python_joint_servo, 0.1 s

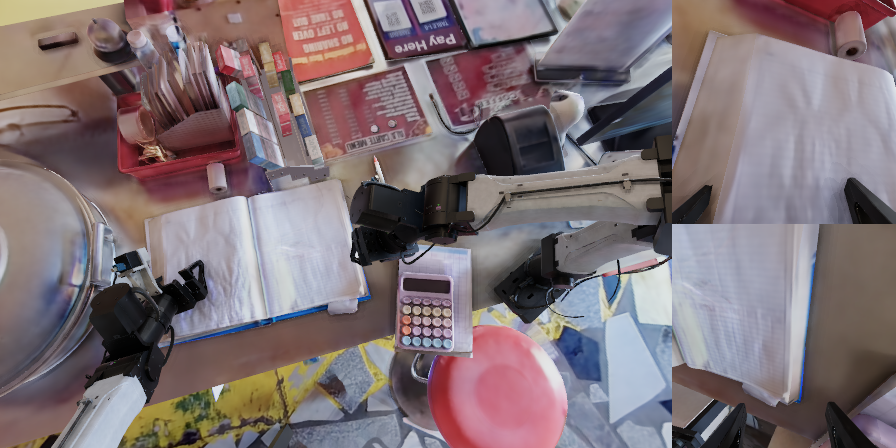R joints 44 94 60 -36 -9 68, 240 -134 223, 14 35 -92, -36 -85 -38, 59. L joints -21 117 60 14 14 -14, 451 182 173, 58 -48 -66, -35 -88 34, 90. Camera 154 4 910, 24 -18 -95, -62 -79 -1
right.servo_j([0.766, 1.634, 1.047, -0.629, -0.155, 1.184])
right.gripper.move(0.059)
left.servo_j([-0.373, 2.037, 1.048, 0.247, 0.241, -0.250])
left.gripper.move(0.090)

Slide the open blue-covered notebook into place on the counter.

right.gripper.move(0.060)
left.servo_j([-0.438, 1.863, 1.000, 0.097, 0.187, -0.185])
left.gripper.move(0.064)
